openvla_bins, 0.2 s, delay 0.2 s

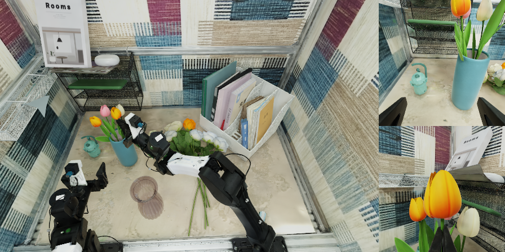R -263 -16 757, -78 -62 7, 55 -64 53, 4. L -375 153 761, -5 -71 70, 100 -4 3, 92. Camera 886, 0 -63 -78

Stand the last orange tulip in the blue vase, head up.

128 131 132 127 128 127 0 128 128 128 128 128 128 255
